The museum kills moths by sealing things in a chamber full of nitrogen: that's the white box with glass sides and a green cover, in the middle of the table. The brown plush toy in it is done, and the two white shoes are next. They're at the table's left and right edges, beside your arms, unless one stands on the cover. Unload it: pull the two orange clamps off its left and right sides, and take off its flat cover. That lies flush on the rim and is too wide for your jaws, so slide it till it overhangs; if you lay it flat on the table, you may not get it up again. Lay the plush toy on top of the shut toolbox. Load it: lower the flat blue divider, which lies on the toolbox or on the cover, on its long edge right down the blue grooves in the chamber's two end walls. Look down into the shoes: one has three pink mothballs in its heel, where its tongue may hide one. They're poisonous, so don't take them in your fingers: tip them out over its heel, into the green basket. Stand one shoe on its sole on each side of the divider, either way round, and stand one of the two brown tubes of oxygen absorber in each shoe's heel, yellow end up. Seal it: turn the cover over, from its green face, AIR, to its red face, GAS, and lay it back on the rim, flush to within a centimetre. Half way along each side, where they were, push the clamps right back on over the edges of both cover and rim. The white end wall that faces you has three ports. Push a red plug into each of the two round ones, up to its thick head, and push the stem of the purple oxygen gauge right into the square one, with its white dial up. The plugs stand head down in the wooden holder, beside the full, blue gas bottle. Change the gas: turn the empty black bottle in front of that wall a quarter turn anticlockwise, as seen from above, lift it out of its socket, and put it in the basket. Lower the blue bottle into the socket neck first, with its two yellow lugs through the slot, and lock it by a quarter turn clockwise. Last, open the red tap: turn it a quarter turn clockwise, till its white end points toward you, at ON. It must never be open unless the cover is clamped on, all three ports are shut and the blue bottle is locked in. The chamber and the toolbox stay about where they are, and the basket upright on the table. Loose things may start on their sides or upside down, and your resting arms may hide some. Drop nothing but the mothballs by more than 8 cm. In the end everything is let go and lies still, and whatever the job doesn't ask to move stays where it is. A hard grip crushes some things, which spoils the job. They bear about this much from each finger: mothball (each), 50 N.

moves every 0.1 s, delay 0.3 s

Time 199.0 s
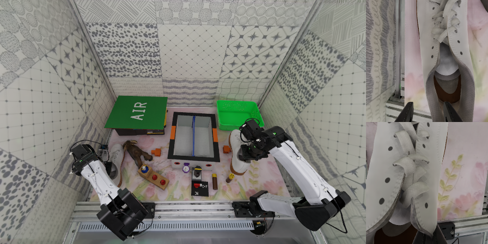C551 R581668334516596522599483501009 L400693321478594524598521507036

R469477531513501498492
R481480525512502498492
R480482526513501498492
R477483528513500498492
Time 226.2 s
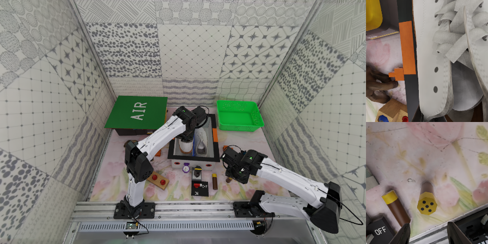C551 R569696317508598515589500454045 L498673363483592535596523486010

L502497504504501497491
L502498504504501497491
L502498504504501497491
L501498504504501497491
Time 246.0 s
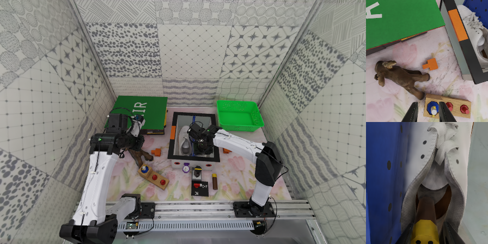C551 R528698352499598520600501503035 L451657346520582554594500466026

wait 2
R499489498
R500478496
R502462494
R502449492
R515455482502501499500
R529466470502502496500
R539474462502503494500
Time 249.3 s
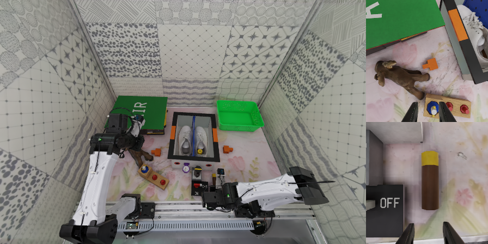C551 R547711304502589545600501494035 L451657346520582554594500466026

R505498507506501498500
R506497508506500498500
R507497508506500497500
R507496508506500497500
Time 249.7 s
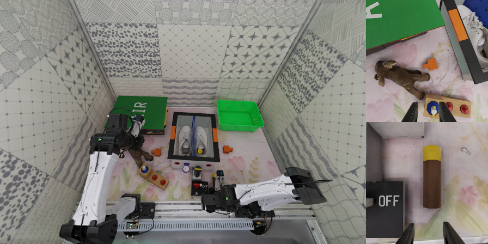C551 R547713303501589545600501494035 L451657346520582554594500466026

R508496508506500497500
R507497507505500497500
R507497505504500497500
R505498503502500498500
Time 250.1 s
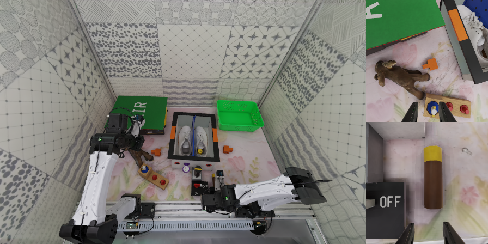C551 R547713303501588547600502494035 L451657346520582554594500466026

R503499501
hold
hold
hold
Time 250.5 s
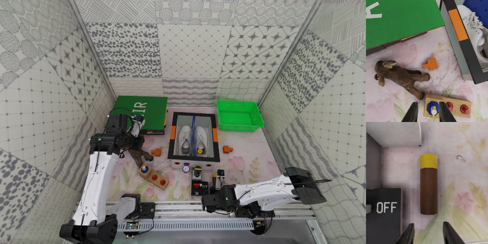C551 R548712305504587550600499494035 L451657346520582554594500466026

hold
R497503502500499502510
R494507505500498503510
R493510508500498503506
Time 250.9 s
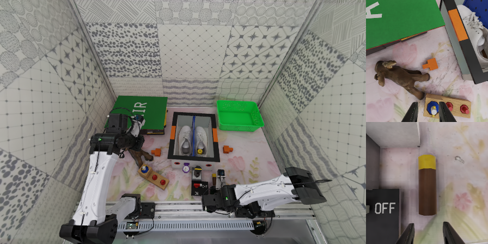C551 R548712305504586550600499494035 L451657346520582554594500466026

R492510510500498504500
R492511511500498503500
R492512511500498503500
R492512510500498503500
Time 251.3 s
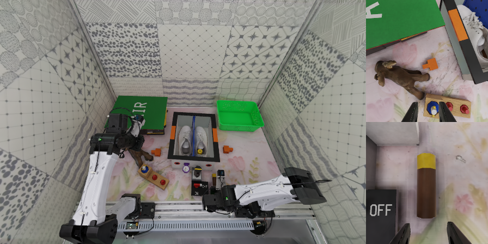C551 R549715306503587550600499495044 L451657346520582554594500466026

R492511509
R492509508
R494508507500499501500
R496508506
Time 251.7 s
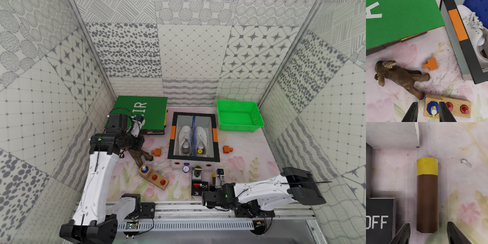C551 R549719308502587550600501495044 L451657346520582554594500466026

R499509506500500499500
R500508506
R498505505
R497503504
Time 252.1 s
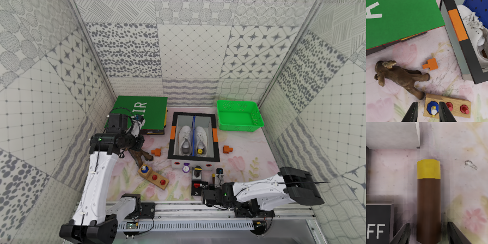C551 R549721310502587550600500495044 L451657346520582554594500466026

R496502503
R496502503
R497502503
R497502503
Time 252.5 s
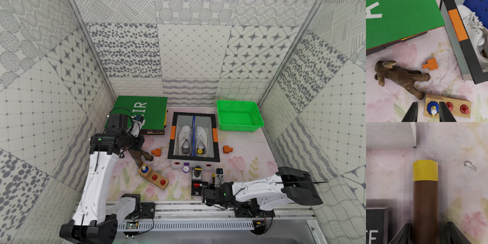C551 R549722310503587550600500495044 L451657346520582554594500466026

R497501503
R498501502
hold
hold
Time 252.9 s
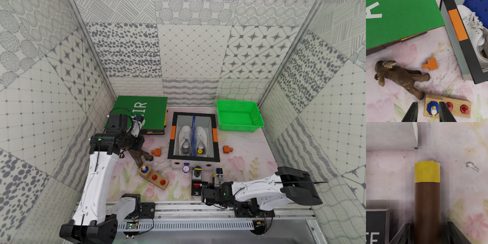C551 R549722311502587550600500495044 L451657346520582554594500466026

hold
hold
R501500499500501500460
R500500499500501500460
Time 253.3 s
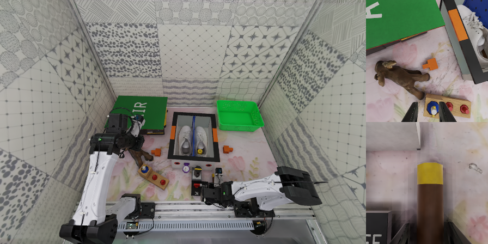C551 R548722311502586550600501496044 L451657346520582554594500466026

R501500499500501500475
R500500499500500500475
R500499499499500500475
hold
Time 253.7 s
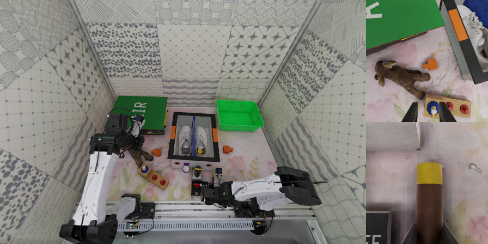C551 R549722311502586550600500495026 L451657346520582554594500466026

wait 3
R500485499 L510500497501508498540
R500471499 L520500495502516496540
R497457499500498503490 L530500493503523494523
R494449499501495506490 L535501491504527493500
R498464498501495504490 L528502492503522494500
R498470497502490505490 L530503491503523494500
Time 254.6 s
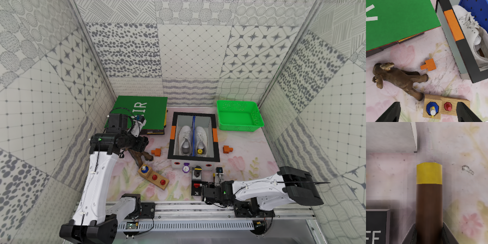C551 R548716311502587550600500496026 L453656345526581553591499458066

R494473496503484507490 L533502491504526494500
R488467495504479512490 L537503489505529493500
R486465495505477515490 L539503489505531492500
R485468494505475514490 L539503490505531491500
